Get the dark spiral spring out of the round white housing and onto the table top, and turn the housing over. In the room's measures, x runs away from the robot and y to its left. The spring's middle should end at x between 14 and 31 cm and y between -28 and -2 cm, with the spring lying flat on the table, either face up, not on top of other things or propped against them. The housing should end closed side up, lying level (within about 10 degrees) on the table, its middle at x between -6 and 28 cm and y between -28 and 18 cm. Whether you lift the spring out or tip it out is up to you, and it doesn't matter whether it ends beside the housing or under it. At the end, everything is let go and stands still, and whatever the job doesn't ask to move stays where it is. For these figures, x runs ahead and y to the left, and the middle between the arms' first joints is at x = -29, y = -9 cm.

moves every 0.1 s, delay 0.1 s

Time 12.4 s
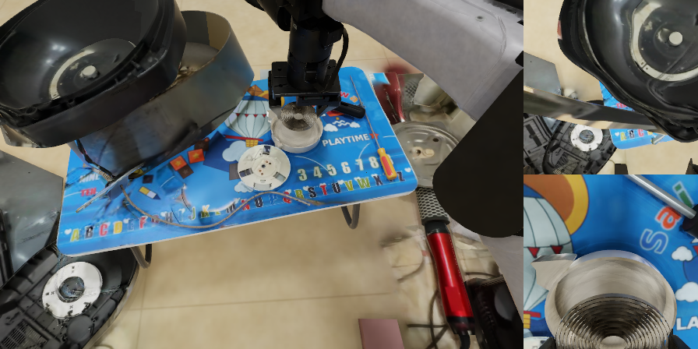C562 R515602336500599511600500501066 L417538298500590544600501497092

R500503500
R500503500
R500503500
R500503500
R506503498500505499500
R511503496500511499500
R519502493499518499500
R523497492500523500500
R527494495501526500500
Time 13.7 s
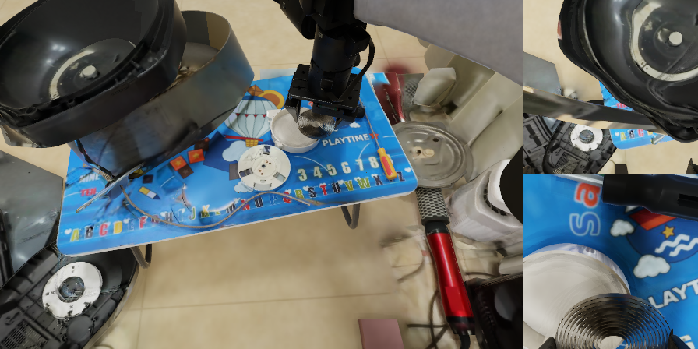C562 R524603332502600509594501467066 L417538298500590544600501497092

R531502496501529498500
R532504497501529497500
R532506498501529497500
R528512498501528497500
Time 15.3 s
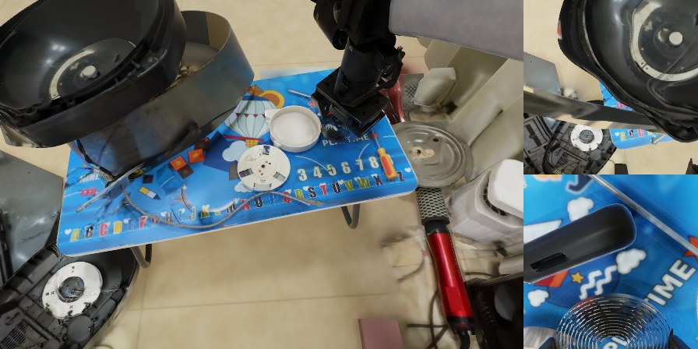C562 R535608334506599511564505423066 L417538298500590544600501497092

R508519504497502495500
R508521505497502495500
R508522504497502495500
R509522501496502495500
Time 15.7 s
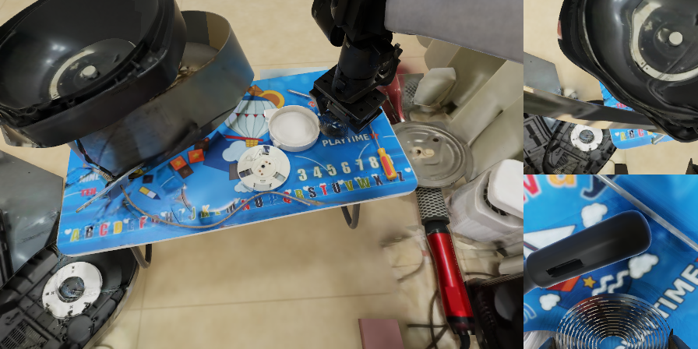C562 R535608336505599511564505423066 L417538298500590544600501497092

R510522499496502495500
R510522498496502495500
R510522498496502495500
R510522498496502495500
R510522498496502495500
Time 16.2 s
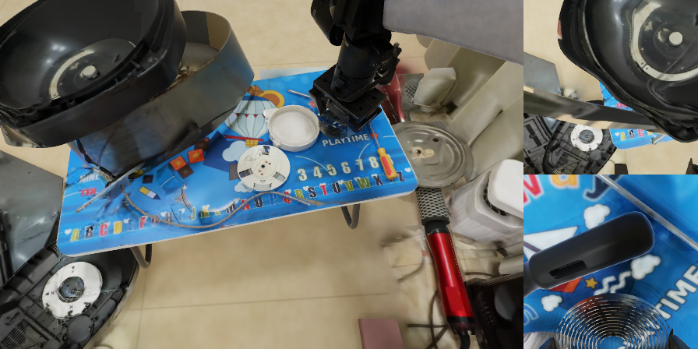C562 R535608336506599511564505423066 L417538298500590544600501497092

R510521497496501495500
R509519496496501495500
R507514496497501497500
R503502498
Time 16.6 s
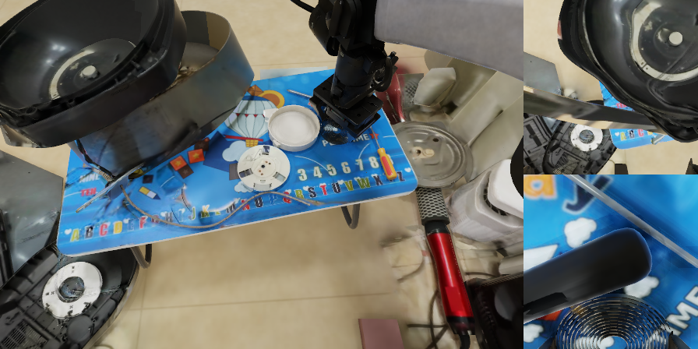C562 R536613336509599508563500422066 L417538298500590544600501497092

R503502497
R503502497
R503502497
R503502497
R503502497
R503502497
R503502497
R503502497
R503502497
R503502497499500499514
R503502497499500499513
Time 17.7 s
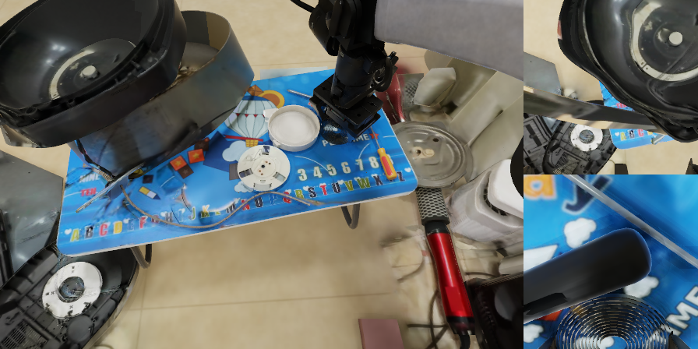C562 R537613336509599508563500422068 L417538298500590544600501497092

R502502498499500500507
R500502497
R500502497
R500502497
R499491500
R498480503
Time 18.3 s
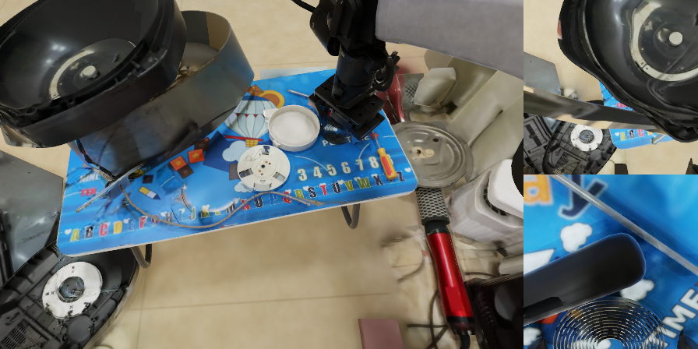C562 R537613336510599508563500422078 L417538298500590544600501497092

R497467504
R494456507504499502500
R490454510508503505495
R486458512510507507495
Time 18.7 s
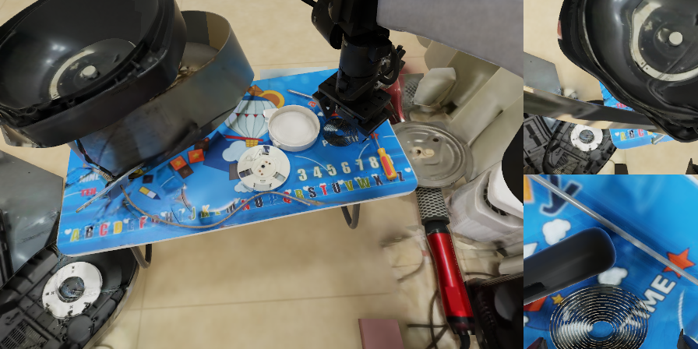C562 R539609334513599502562493422077 L417538298500590544600501497092

R477461513512512508495
R468459516513515510495
R462463518514517511495
R456470516514517512495
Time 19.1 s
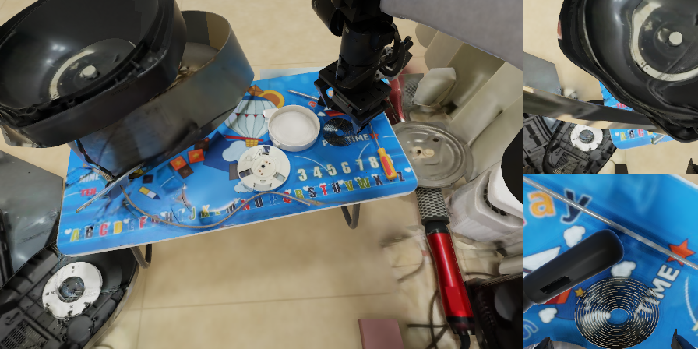C562 R537604337512599507551500414069 L417538298500590544600501497092

R456482512511517512495
R456487512510517512495
R459490513510516512495
R462491512509515511495
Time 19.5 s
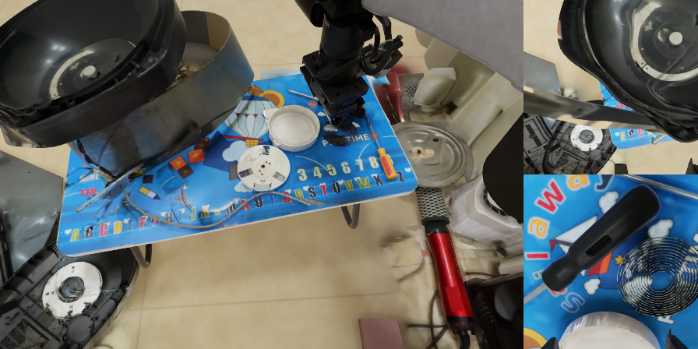C562 R528602341508599515535512407062 L417538298500590544600501497092

R466489509508512510495
R473487507506508508495
R476486507506506508495
R477486508507505508495
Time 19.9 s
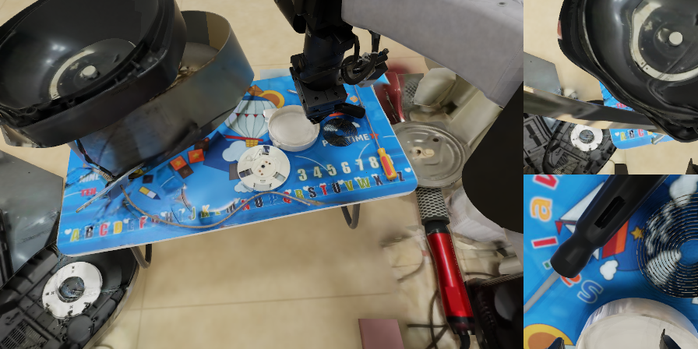C562 R523605342506598519522517404055 L417538298500590544600501497092

R476487507507504507495
R477489503505504506495
R477491502504503505495
R478492504505503505495
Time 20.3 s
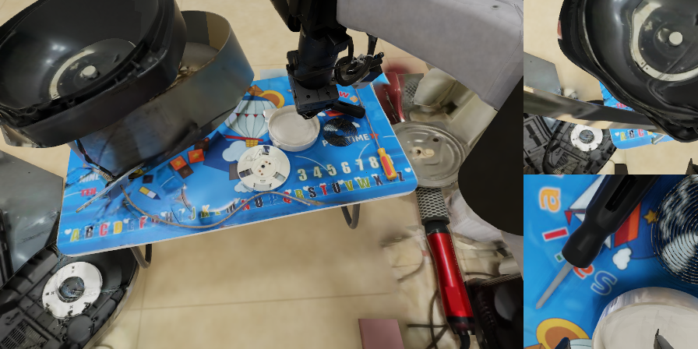C562 R520605344504597522515521403048 L417538298500590544600501497092

R480490505505502505495
R482485504505501505495
R484484503505499505495
R484484503504498504495
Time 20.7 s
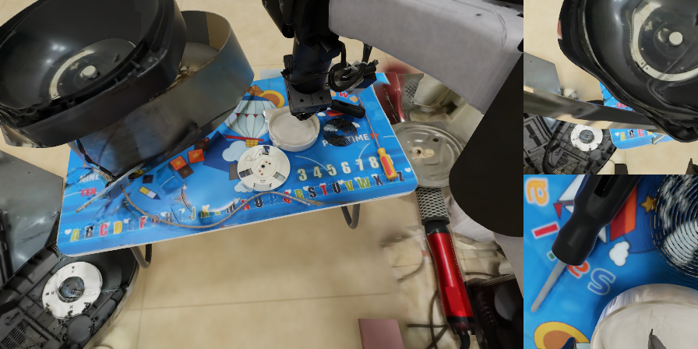C562 R518607345504597523510522403040 L417538298500590544600501497092

R486485501503498503500
R486484500503498503500
R487486502503498503500
R491488502503498503500
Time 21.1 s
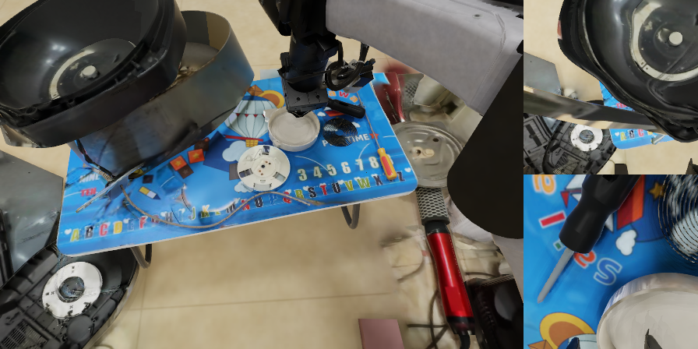C562 R516605345502597524511524404037 L417538298500590544600501497092

R496490502502499503500
R498493501
R499494501
R499494501
